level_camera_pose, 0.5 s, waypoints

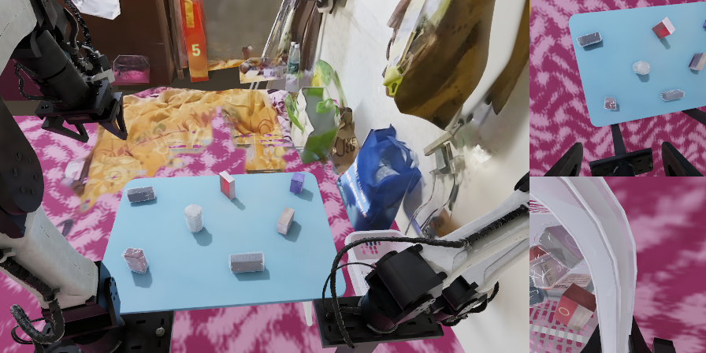R 404 817 343, -3 98 18, 10 18 -98, 15. L -273 340 461, 16 96 22, 99 -15 -3, 70. Camera 670, 3 68 73, 100 -4 0
R601704336497598518510518402015 L432585365516596522599485497070

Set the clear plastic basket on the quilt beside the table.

R603707336498599516511516402066 L432585365516596523599485497070
